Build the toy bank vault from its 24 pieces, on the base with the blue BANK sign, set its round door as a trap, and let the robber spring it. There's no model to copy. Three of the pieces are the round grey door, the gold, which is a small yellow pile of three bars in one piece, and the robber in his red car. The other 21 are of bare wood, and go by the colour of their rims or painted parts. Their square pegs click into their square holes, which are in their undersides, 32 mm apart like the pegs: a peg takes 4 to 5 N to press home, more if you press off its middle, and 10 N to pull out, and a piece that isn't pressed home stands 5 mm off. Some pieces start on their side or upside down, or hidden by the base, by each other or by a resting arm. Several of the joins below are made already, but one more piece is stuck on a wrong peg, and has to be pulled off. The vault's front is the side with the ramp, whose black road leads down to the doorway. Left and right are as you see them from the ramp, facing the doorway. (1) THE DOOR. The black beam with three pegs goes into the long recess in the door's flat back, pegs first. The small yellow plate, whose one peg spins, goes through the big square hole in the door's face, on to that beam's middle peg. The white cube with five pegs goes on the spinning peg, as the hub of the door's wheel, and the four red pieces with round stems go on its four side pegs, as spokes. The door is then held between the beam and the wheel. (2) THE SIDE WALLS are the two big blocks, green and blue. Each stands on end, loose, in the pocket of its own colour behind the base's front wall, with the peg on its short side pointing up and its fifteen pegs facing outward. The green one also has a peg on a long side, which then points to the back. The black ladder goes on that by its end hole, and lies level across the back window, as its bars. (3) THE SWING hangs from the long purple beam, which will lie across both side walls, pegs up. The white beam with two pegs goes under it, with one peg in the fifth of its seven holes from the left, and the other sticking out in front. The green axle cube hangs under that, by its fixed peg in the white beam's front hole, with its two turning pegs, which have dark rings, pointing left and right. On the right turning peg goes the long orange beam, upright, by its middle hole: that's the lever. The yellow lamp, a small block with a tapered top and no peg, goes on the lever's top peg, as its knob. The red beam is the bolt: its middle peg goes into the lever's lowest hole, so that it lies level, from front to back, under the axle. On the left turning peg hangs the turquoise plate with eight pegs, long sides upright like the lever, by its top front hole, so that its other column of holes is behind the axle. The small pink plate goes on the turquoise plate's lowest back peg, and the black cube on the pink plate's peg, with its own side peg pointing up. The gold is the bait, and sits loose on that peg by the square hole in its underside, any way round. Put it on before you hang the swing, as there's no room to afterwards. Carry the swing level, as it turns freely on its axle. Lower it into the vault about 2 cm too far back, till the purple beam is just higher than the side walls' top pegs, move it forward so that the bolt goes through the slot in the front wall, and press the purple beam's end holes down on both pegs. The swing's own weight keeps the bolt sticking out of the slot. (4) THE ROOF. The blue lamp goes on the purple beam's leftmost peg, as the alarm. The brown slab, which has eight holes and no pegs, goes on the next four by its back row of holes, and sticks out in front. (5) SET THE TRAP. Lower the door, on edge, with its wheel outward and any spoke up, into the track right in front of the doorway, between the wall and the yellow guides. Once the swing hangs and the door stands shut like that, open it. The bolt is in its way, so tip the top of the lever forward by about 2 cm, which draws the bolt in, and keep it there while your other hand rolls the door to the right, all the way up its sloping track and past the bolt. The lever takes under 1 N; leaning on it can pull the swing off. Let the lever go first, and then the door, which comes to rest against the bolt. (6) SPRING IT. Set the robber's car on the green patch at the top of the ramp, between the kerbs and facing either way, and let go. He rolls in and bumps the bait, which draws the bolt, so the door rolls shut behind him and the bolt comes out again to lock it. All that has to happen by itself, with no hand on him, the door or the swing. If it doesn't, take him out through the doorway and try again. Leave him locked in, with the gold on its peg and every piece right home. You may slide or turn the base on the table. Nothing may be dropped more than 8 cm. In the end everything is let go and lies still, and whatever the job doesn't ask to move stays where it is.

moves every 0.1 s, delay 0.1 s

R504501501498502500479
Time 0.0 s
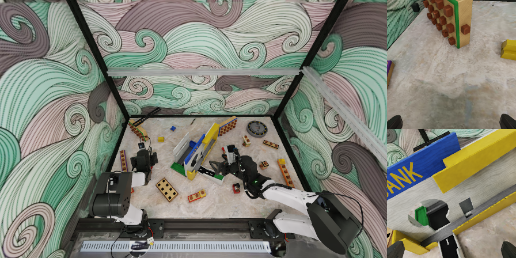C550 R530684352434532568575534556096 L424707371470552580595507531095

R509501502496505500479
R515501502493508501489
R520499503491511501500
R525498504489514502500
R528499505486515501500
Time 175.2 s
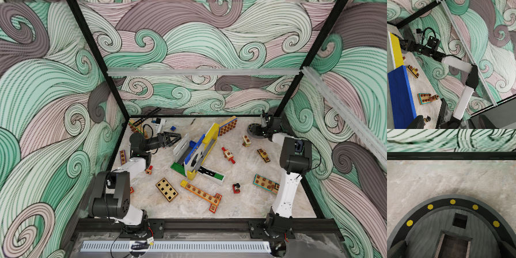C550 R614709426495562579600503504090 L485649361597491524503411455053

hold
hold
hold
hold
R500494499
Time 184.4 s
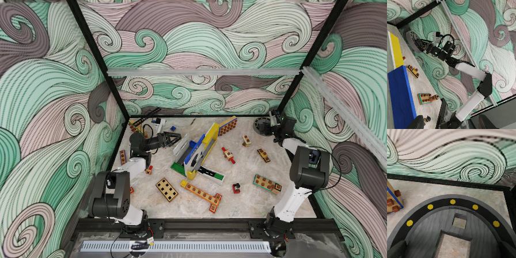C550 R615684413489545589599497514090 L485649361597491524503411455053

R487517455493481497490
R485518452493480497490
R485521451491481498490
R484521448491480499490
R483521447491479499490
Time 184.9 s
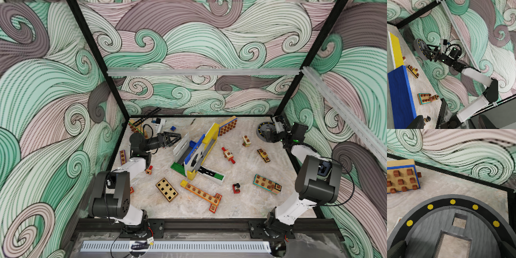C550 R615679397476545586594489533090 L485649361597491524503411455053

R483525457491482501490
R482529458490483502490
R481531459489483502490
R480538458489483503490
R482540459489485504490
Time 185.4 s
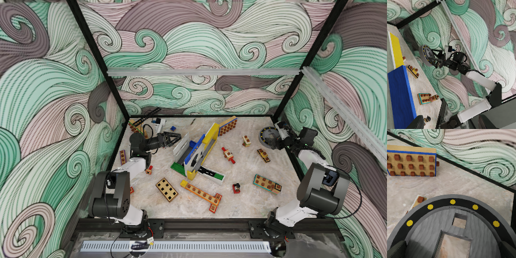C550 R614679387467548581587483546090 L485649361597491524503411455053

R482545468490488505490
R482546476490490507490
R482540482491492508490
R484536486492494508490
R486537488492495508490
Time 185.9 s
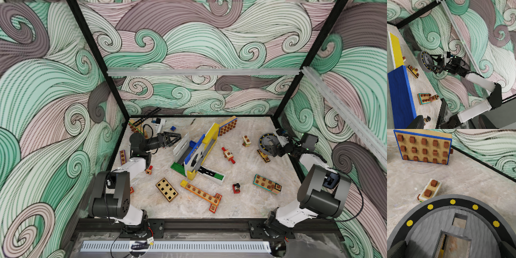C550 R613685380462550578583482552090 L485649361597491524503411455053

R487537489492495508490
R487538489491495508490
R487539489491495509490
R487538488490496509490
R487539488490496509490
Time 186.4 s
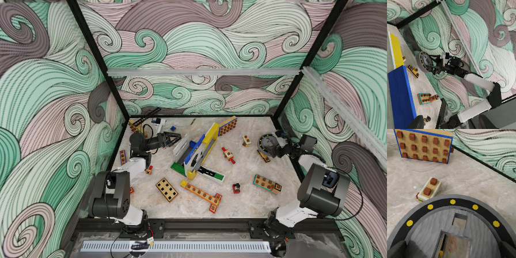C550 R613688381462550578583480553090 L485649361597491524503411455053

R487539488490496509490
R487538488490496509490
R486537487490496509490
R486534487490496509490
R486532487490496509490
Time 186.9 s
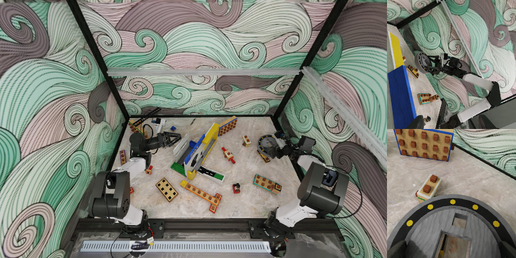C550 R613690381462550578583480553090 L485649361597491524503411455053

R486532487490496509490
R486532487490496509490
R486532487490496509490
R486533486489496510490
R486533486489496510490
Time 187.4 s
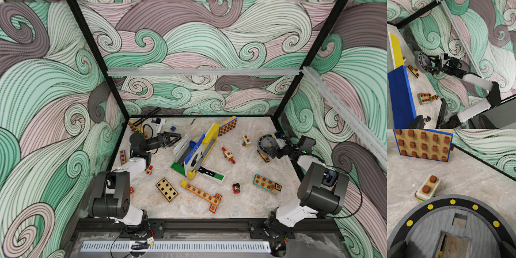C550 R613690381462549579582479553090 L485649361597491524503411455053

R486533486489496510490
R486533486489496510490
R486533486489496510490
R486533486489496510490
R487530487490496509490
R490520489492497506490
R494508494496498503490
R496501496
